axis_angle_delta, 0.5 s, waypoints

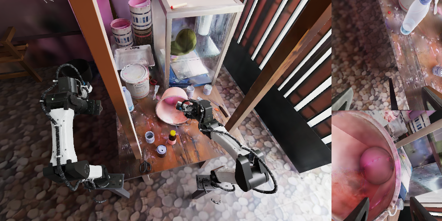R 386 -149 219, 85 38 -36, 50 -35 80, 56. L 281 348 304, 48 -3 -88, -3 -100 1, 94. Camera -172 -15 973, 56 -1 -83, 1 -100 2

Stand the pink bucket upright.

right position: 0.6 -0.2 1.6; rotation: -0.30 -0.82 -0.48 3.0; gripper: 5.5
left position: 0.0 0.0 0.0; gripper: 9.4
